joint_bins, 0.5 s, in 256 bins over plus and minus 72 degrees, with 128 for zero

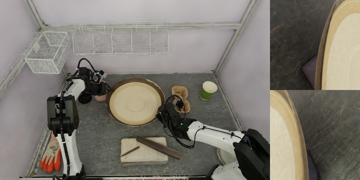R joints 41 84 45 -4 24 73, 334 -99 122, 76 14 -64, -39 -69 -62, 39. L joints 2 123 98 -43 51 4, 486 194 131, 27 -76 -59, -32 -65 69, 37. Camera -115 37 877, 63 1 -78, -1 -100 -2

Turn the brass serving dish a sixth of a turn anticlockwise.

128 128 129 127 128 128 0 128 128 129 127 128 128 0
